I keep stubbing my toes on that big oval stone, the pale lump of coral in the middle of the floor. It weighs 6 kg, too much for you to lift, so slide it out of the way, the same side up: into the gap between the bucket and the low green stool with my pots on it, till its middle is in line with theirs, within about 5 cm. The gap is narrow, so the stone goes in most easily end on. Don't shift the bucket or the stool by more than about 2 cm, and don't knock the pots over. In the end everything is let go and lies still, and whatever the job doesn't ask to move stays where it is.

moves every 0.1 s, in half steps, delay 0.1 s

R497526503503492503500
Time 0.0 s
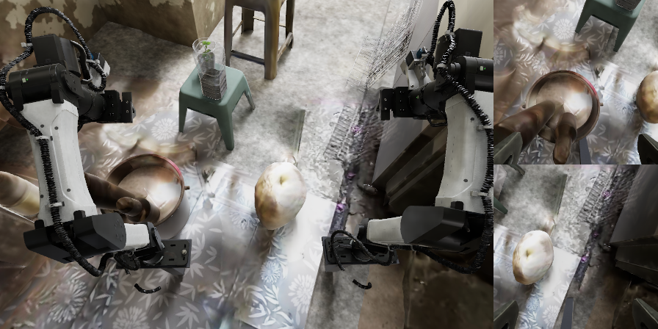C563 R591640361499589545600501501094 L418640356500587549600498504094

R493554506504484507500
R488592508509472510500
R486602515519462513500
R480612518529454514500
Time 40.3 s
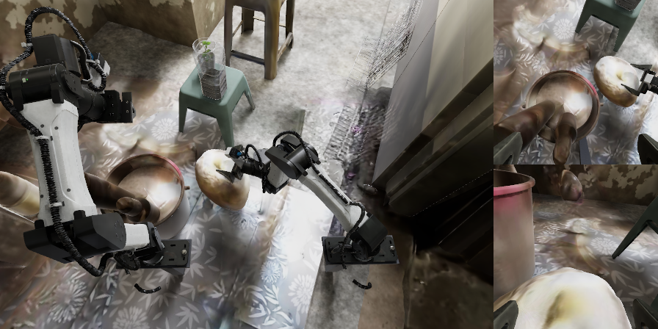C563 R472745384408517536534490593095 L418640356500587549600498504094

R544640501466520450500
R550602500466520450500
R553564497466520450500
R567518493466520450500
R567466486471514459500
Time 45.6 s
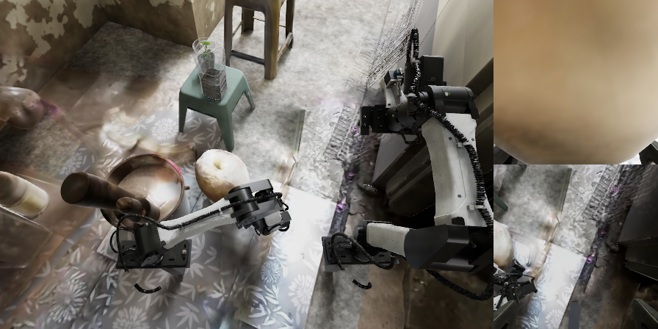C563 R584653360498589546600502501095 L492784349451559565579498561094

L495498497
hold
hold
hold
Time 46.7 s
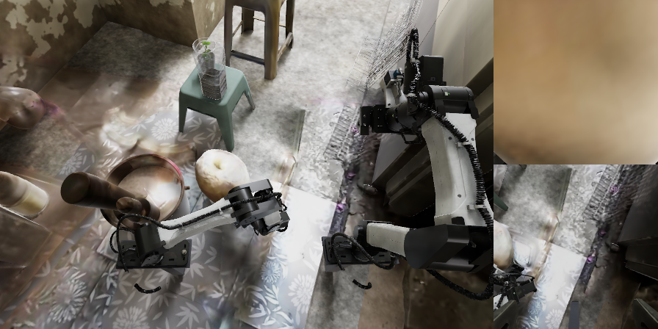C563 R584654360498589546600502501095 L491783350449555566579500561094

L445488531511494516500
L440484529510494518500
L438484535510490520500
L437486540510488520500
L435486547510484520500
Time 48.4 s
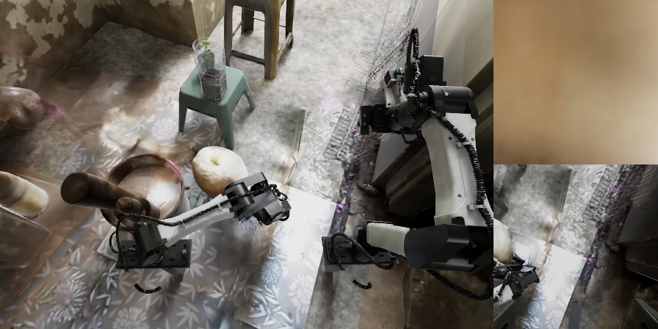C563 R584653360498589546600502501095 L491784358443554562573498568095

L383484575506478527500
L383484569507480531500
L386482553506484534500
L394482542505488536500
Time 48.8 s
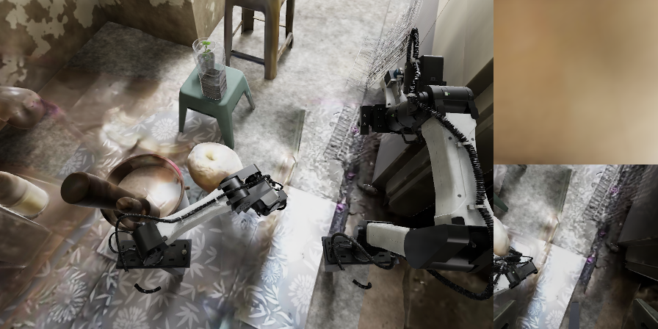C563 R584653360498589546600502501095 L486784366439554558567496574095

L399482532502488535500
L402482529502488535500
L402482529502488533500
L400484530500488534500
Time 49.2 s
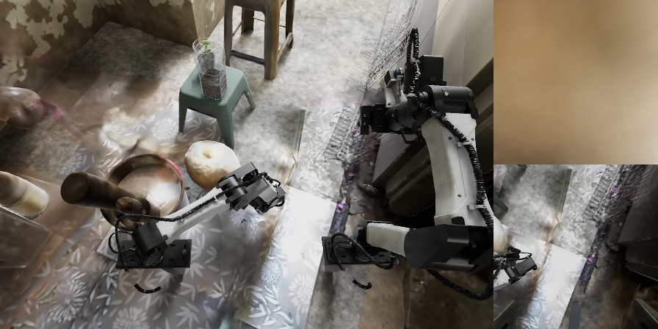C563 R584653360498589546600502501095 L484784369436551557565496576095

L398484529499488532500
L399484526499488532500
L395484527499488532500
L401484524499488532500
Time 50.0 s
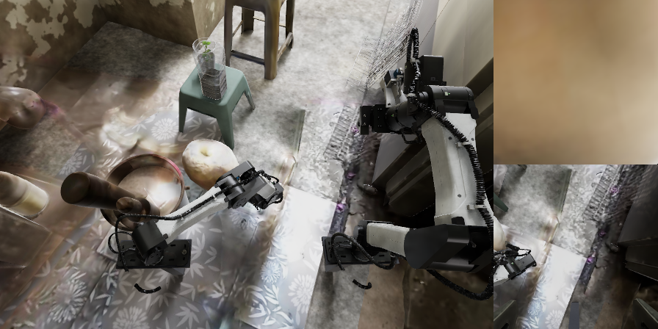C563 R584653360498589546600502501095 L482784371434549556563497578095

L410484512498492530500
L410484512498492530500
L410486512498492530500
L411486510497492530500
L411484510498492530500
L411484510498492530500
L413486509498492530500
L413484509498492530500
L406486514499490532500
L401488519500488534500
L396488523500488534500
L391490526498488536500
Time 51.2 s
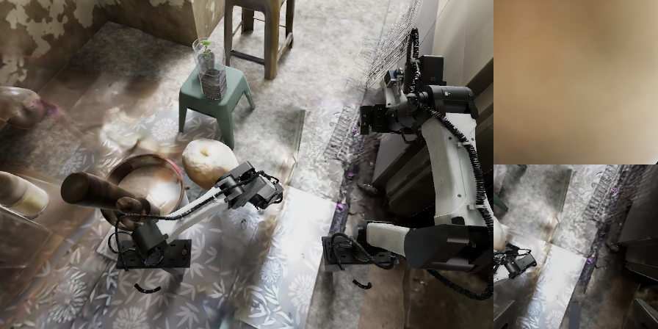C563 R584653360498589546600502501095 L482784372433548556563497578095

L387490528498486534500
L381492527498486536500
L381492527498486536500
L381494527500488535500
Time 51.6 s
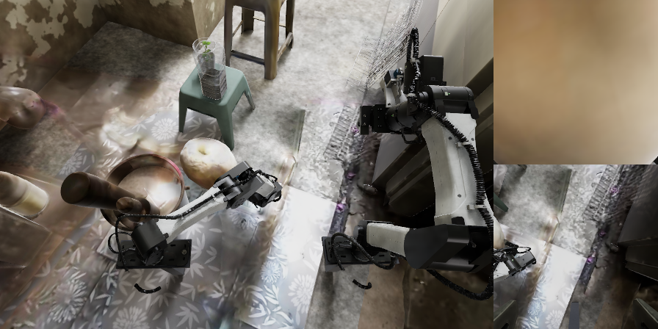C563 R584653360498589546600502501095 L480784374431546556561497579095

L384494524500488535500
L386496524500488534500
L392494522500488534500
L394496521499488532500
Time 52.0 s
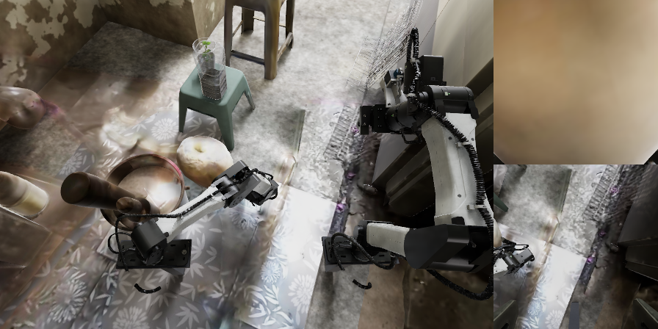C563 R584653360498589546600502501095 L476784377428540556561497579095

L394496521499486532500
L392498522499486532500
L394498521500486529500
L373498530502482533500
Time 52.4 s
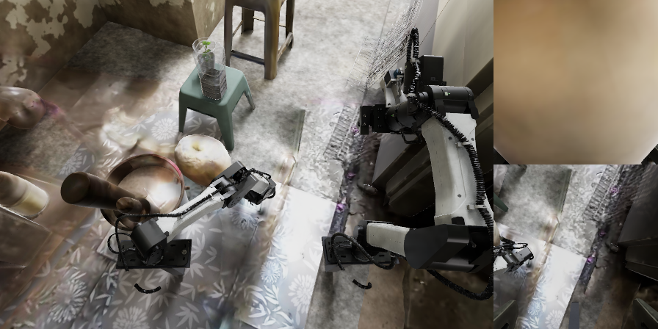C563 R584653360498589546600502501095 L474785379426537557561498580095

L378500530503484532500
L380498525505484530500
L364498533505482530500
L369498531507484531500
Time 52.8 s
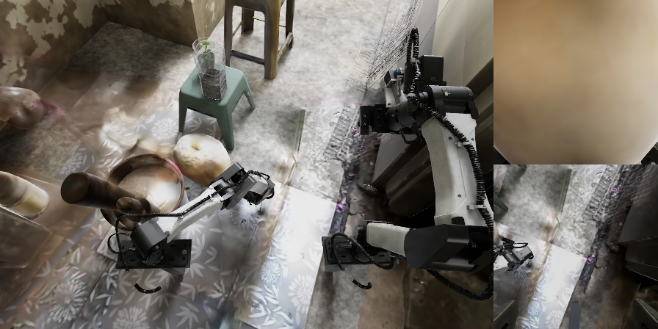C563 R584653360498589546600502501095 L472785380425533558561499579095

L358496536507480529500
L365494536506484525500
L353492540505480524500
L365486545506482519500
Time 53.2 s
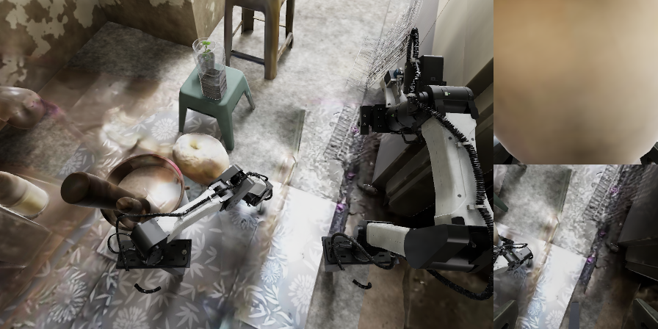C563 R584653360498589546600502501095 L470786381426527561564500577095

L377484541502478514500
L394480536503480510500
L421480530502484506500
L449474532507488502500
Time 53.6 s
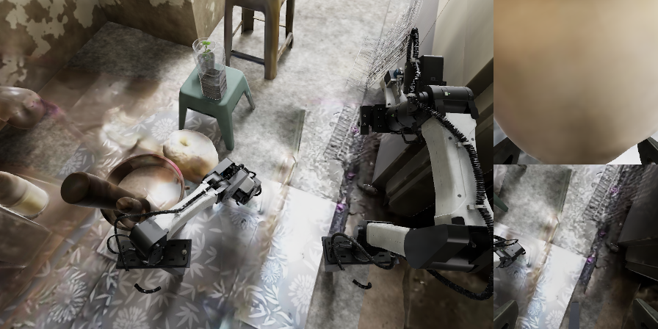C563 R584653360498589546600502501095 L457787383421522558560505580095

L454466541509490502500
L452466543511490501500
L451464546512490498500
L449464547512488498500
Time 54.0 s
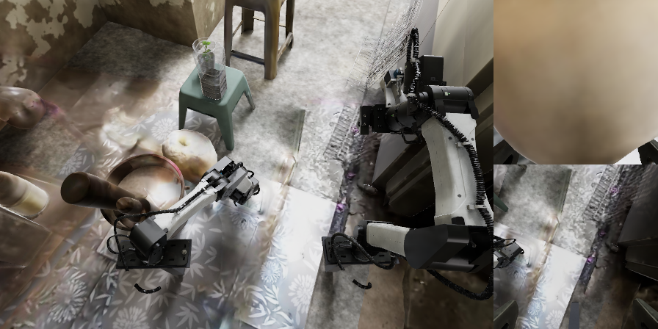C563 R584653360498589546600502501095 L456788383422522559561506579095

L448462549515486500500
L452462548515486500500
L452460543515486500500
L455458538515486502500
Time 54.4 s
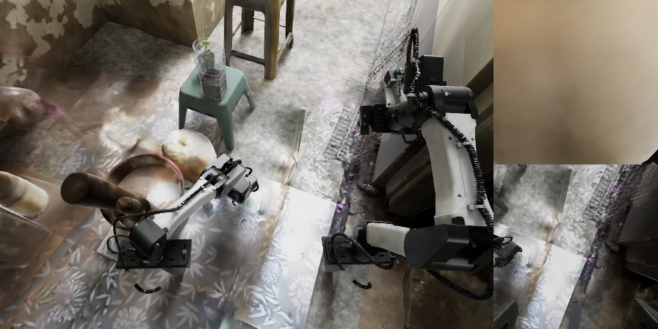C563 R584653360498589546600502501095 L454788384423524559562506579095

L457456538515486502500
L459456537515486502500
L458456535515486502500
L458456535515486502500
L458456535515486502500
L457456536515486502500
L457456536515486502500
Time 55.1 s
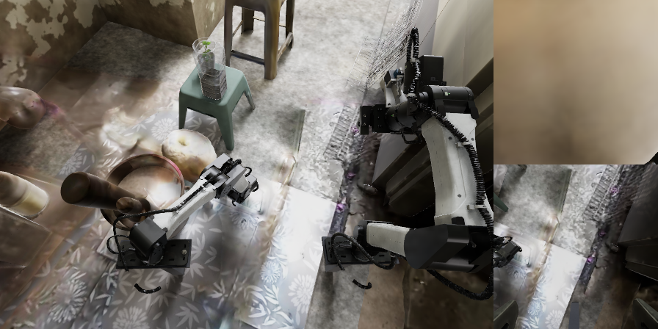C563 R584653360498589546600502501095 L454788384423524559562506578095

L457456536515486502500
L457456536515486502500
L500478506505494496500
L541500477495504491500
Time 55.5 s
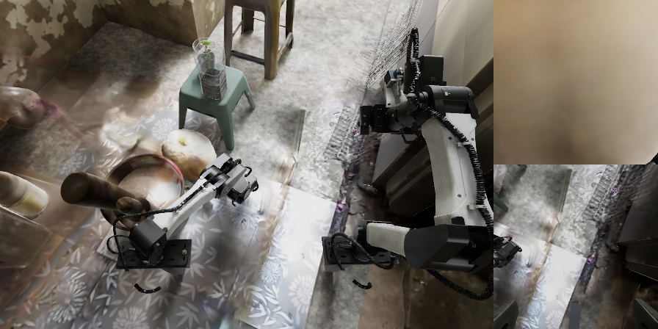C563 R584653360498589546600502501095 L454788384423524559562506578095

L564488468492506486500
L578478462489510483500
L595452461486512473500
L600424472483510465500
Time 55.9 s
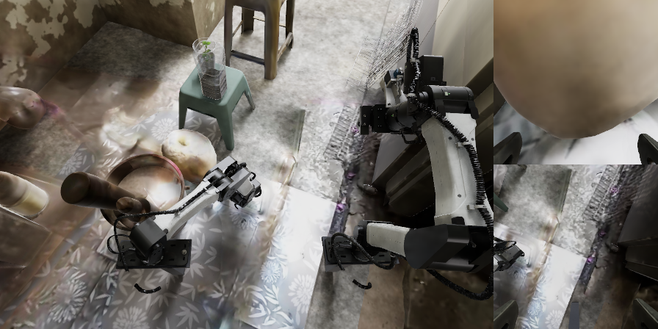C563 R584653360498589546600502501095 L459789379425529560564509576095

L596392494487508458500
L595380509491508455500
L575390513491508457500
L561410515492510461500
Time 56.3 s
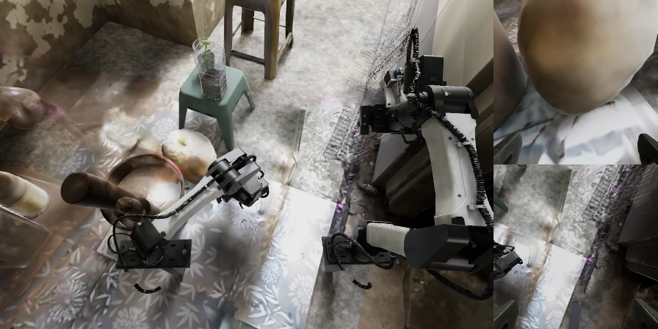C563 R584653360498589546600502501095 L467773374431542559568508573095

L550448512495510470500
L543476512497508476500
L540492515501506481500
L535492512501506483500
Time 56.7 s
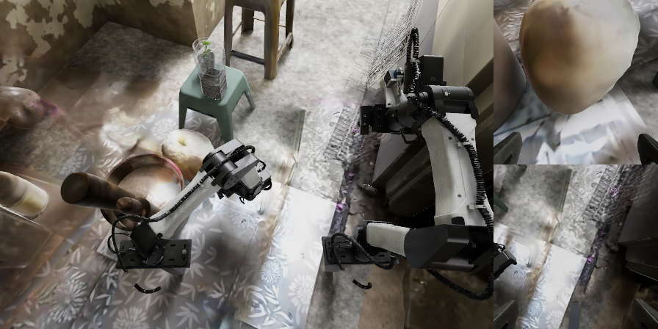C563 R584653360498589546600502501095 L470766374436550558569505572095

L533488513504506484500
L533488513504506484500
L532484516504504486500
L532484517505504488500
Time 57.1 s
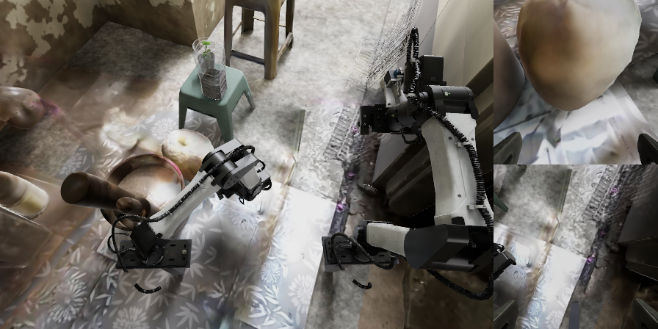C563 R584653360498589546600502501095 L471766374438552558570505571095

L522488512504502493500
L511496503
hold
hold
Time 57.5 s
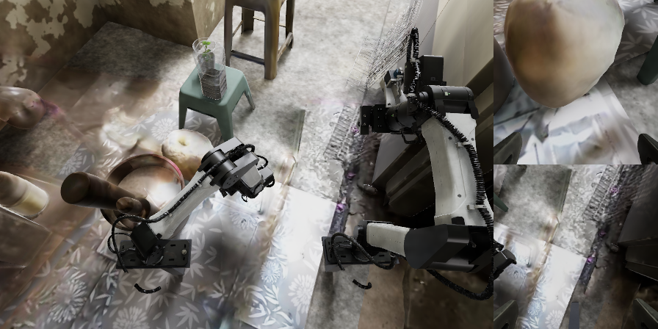C563 R584653360498589546600502501095 L475764376441554560571500570095

hold
hold
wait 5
L496502499
L495502497
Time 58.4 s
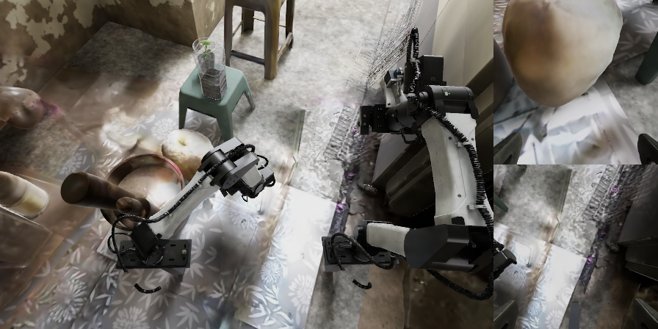C563 R584653360498589546600502501095 L475764376441554560571499570095

L495502497
L495502497
L495502497
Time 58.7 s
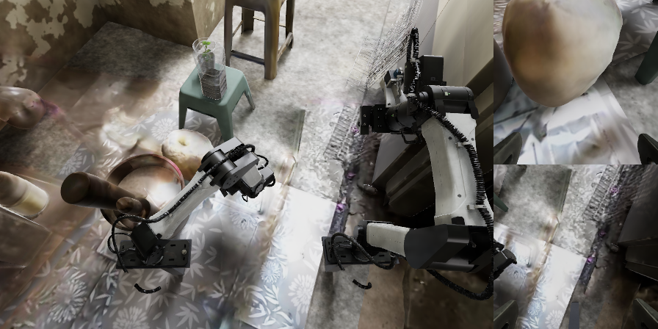C563 R584653360498589546600502501095 L475764376441554560571499570095

done
